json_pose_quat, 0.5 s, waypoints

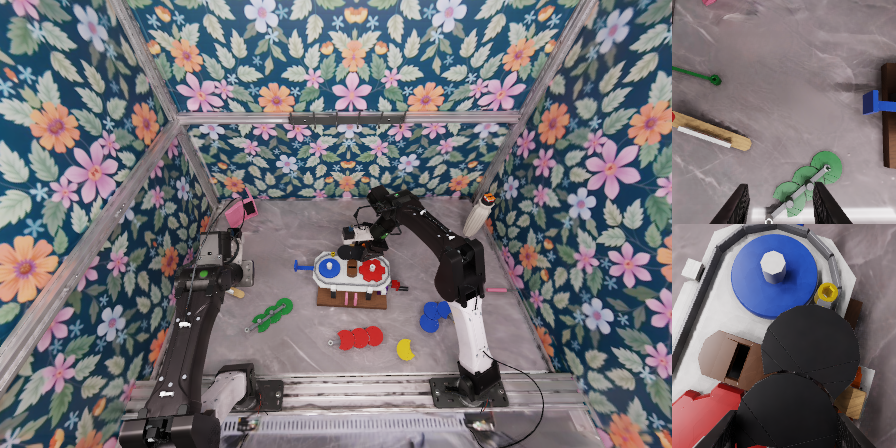R 387 -27 126, -12 49 -86, 97 23 -1, 59. L 269 315 212, 57 0 -82, 0 -100 0, 41. Camera -119 62 883, 64 -1 -77, -1 -100 0
{"right": {"position": [0.387, -0.027, 0.126], "rotation": [0.207, -0.600, -0.756, -0.159], "gripper": 0.059}, "left": {"position": [0.269, 0.315, 0.212], "rotation": [0.000, 0.955, 0.000, 0.297], "gripper": 0.041}}

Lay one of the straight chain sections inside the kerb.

{"right": {"position": [0.388, -0.027, 0.113], "rotation": [0.206, -0.602, -0.755, -0.158], "gripper": 0.052}, "left": {"position": [0.268, 0.314, 0.212], "rotation": [0.003, 0.954, -0.001, 0.299], "gripper": 0.042}}
